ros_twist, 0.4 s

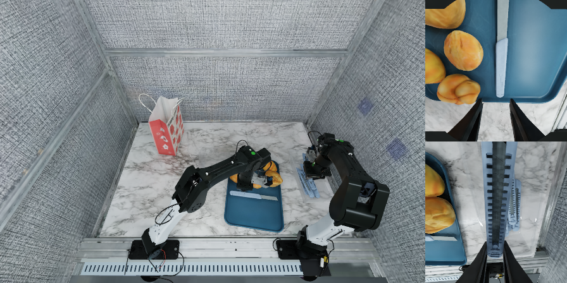R 279 -391 110, 4 -3 -100, -12 -99 2, 24. L 249 -82 84, 2 -3 -100, -99 14 -2, 46. Camera -133 60 876, 63 0 -77, 0 -100 0

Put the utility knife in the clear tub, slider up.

right_twist: {linear: {x: -0.001, y: 0.000, z: -0.001}, angular: {x: 0.00, y: 0.00, z: 0.00}}
right_gripper: {position: 0.000}
left_twist: {linear: {x: 0.002, y: -0.003, z: -0.001}, angular: {x: 0.00, y: -0.01, z: 0.00}}
left_gripper: {position: 0.046}
